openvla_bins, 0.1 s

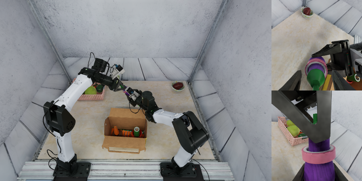R -46 12 844, -67 -48 57, 65 -75 13, 41. L -82 -28 805, 79 27 56, 41 44 -80, 55. Camera 875, 1 -66 -75

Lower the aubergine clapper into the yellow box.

128 128 128 128 128 128 98 128 128 129 128 128 128 130
